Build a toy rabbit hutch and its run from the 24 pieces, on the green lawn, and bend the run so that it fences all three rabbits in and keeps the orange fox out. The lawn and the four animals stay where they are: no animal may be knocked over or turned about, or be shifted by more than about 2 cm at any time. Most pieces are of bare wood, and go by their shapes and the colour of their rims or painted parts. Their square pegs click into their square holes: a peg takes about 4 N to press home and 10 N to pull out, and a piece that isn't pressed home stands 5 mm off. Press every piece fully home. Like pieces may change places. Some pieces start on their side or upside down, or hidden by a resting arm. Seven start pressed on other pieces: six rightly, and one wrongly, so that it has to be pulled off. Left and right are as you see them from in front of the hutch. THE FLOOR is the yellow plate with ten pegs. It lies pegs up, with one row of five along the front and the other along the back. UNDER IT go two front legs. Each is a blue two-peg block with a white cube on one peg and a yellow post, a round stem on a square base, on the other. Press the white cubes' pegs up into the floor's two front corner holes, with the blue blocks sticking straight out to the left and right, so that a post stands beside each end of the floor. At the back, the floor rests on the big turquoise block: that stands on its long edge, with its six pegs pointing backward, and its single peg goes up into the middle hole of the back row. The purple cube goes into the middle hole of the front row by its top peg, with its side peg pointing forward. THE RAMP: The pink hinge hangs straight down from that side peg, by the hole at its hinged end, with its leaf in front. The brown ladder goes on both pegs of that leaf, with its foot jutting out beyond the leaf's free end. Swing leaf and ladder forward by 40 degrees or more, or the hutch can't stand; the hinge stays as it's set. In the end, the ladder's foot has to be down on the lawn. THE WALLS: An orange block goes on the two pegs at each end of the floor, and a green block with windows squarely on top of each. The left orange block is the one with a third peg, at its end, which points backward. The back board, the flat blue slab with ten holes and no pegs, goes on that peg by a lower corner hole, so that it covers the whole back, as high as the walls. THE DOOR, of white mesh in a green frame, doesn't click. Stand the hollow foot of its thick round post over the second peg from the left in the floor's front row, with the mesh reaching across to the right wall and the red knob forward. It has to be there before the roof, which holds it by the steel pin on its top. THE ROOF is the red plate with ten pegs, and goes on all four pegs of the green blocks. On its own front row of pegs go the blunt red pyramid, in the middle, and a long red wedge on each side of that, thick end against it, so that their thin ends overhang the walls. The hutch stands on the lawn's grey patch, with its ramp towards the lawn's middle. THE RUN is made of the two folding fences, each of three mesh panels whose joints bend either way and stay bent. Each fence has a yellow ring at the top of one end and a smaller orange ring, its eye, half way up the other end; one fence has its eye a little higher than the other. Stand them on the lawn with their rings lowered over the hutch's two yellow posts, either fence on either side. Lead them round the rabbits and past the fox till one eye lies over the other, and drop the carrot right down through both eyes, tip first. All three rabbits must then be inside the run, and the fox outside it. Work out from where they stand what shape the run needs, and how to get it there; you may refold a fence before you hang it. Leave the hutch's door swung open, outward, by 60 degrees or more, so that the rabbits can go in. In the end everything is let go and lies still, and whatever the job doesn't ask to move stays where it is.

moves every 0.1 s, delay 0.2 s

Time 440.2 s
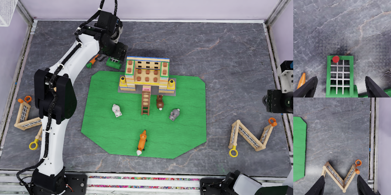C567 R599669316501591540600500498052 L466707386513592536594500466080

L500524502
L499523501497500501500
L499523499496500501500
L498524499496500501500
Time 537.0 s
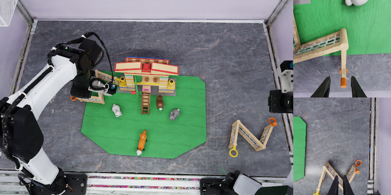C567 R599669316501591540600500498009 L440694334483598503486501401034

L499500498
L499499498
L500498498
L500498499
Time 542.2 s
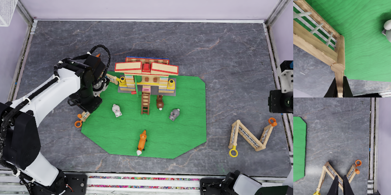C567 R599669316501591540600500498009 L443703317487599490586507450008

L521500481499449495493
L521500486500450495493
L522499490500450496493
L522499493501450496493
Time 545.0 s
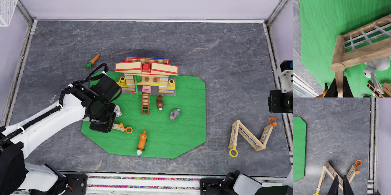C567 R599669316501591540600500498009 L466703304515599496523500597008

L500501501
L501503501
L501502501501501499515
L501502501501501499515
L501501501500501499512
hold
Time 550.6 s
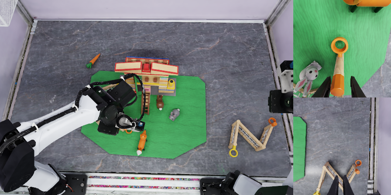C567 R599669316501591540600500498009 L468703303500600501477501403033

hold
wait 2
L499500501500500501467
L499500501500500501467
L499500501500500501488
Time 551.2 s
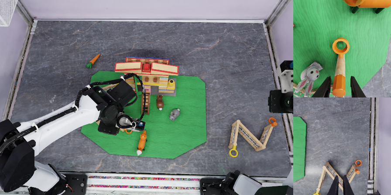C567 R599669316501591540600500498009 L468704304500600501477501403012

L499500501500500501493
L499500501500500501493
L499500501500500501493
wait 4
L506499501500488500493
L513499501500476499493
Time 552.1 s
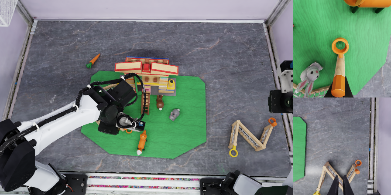C567 R599669316501591540600500498009 L468704304500600500477500403008

L521498502500472499493
L526498502501472498493
L527497503501476497493
L526497504501479496493
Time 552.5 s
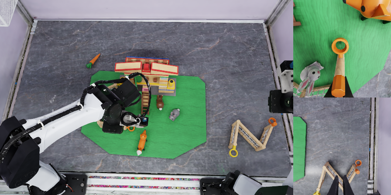C567 R599669316501591540600500498009 L472703304498600500495500400008

L526497505501483496493
L528497505501487496493
L522497503501491496493
L515497501501494496493
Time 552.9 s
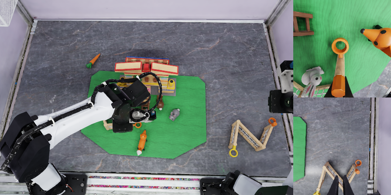C567 R599669316501591540600500498009 L479703305498600500511501401008

L509497500501496496493
L508497501501497496493
L508497501501498496493
L508497501501498496493
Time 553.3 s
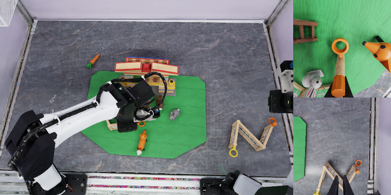C567 R599669316501591540600500498009 L480703305498600501515501401008

L507497500500499496493
L506497499
L503497500
L502498500
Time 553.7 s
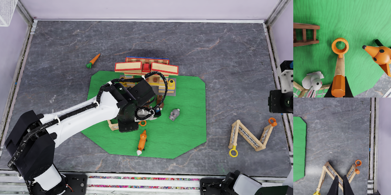C567 R599669316501591540600500498009 L482703305500600501516501401008

L502498500
L502498500
L501498500
L501498500
L501498500
L501498500
L501498500
L501498500
L501498500
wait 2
L500500500
L500502500
L500502500500500500514
L499502500
L499502500
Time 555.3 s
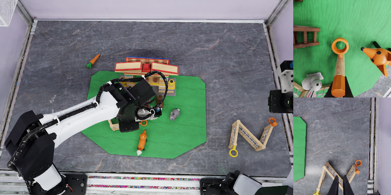C567 R599669316501591540600500498009 L483703305502600501516500401009

L497503500501500502490
L496503500501500502490
L496503500501500502495
L496502500
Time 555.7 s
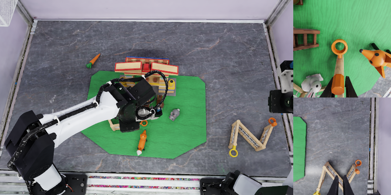C567 R599669316501591540600500498009 L483703305503600500516500401014

L495503500
L495502499
L496502499500500502511
L498501499500500501511
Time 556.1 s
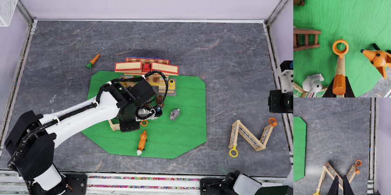C567 R599669316501591540600500498009 L483703305502600501516500401011

L499500500500500501506
hold
hold
hold
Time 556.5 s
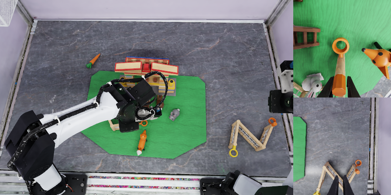C567 R599669316501591540600500498009 L483704306502600501516501401022

R499515487493485493508 L495489495497500502500
R497530473485471486508 L490477491496500504500
R493549457476458484516 L496466496498500502500
R489558446471451484511 L504459503502500498500
R488553448473455489513 L490465505502492496500
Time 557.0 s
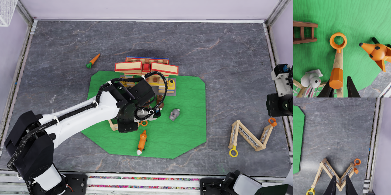C567 R598677311500595530598494517021 L481700304499600499516499401022

R488546453476462493508 L471475504501485495500
R493534469484473495506 L446480504501476494500
R496528479489481497500 L429483507501468492500
R500517489494489497500 L425483508502464491500
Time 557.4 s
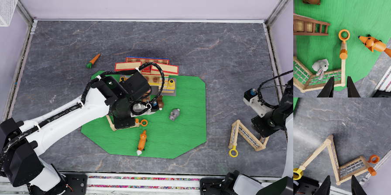C567 R593693297499600506584498554035 L475690307505600504526503404022

R502510495496493498500 L427482509503464490500
R501505497497496499500 L429483509504464489500
R500504496497497499500 L429484508504465489500
R500504495497497499500 L430484507505466490500
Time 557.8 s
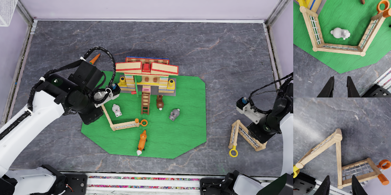C567 R593696296500600503580498560035 L448682311511599514563504422022

R499503495497498500500 L431484508506467490500
R499503495497498500500 L430485508507468492500
R499503496 L429485510508469493500
R499502496 L433483511509472494500
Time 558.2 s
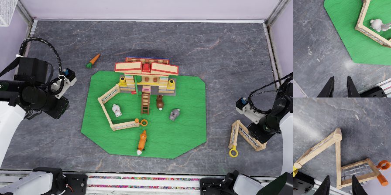C567 R594697296501600502579498562035 L422677315510596525590502456022

R499501496 L436479515511474495500
R499500498 L446480518512479497500
R499500498 L453484519511482497500
R499500498 L472490517508490498500
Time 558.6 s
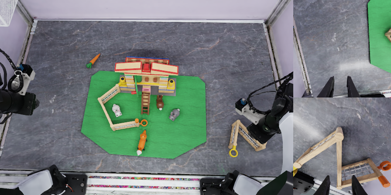C567 R593697295501600501578498562035 L403673315504594533599501485022

L484492515506495498500
L493494514505498499500
L495495512505499498500
L495495512505499499500
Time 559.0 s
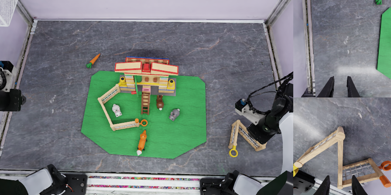C567 R593697295501600500578499562035 L395671317501593537600501496022

L495495511504499499500
L495496510504499499500
L496497507
L498499503
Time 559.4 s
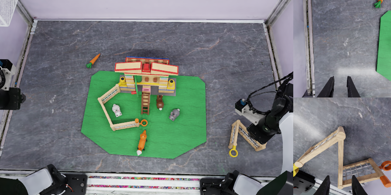C567 R593697295501600500578499562035 L394670320501592540600500497022

hold
hold
hold
hold
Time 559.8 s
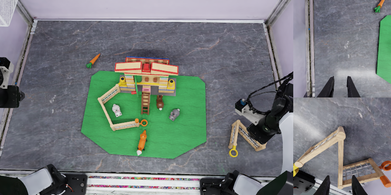C567 R593697295501600500578499562035 L393670321502591541600499497022

R499505502
R498510504500501501500
R498518505
R499522507
R500519507502501500500
R501514509503501500500
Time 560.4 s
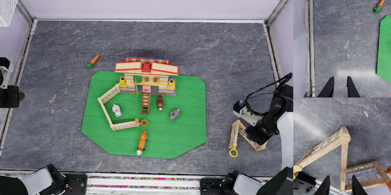C567 R592702293499600496578503563035 L393670321502591541600499497022

R502507510504501499500
R502503509504501499500
R501501508503501500500
R501500507
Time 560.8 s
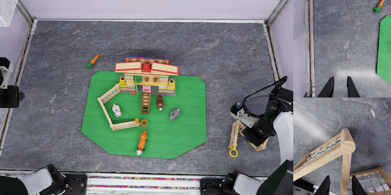C567 R592705294499600497578503563035 L393670321502591541600499497022

R501500506
R501500506
R500499506
R500499504
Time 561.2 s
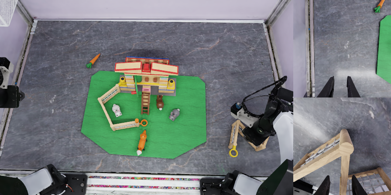C567 R592706294500600497578502563035 L393670321502591541600499497022

R499499503
R499499503
R500499502
hold
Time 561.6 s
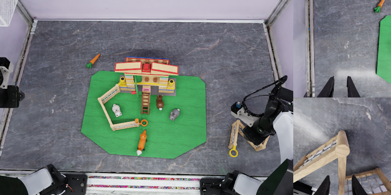C567 R592706295500600498578501562035 L393670321502591541600499497022

hold
hold
hold
hold
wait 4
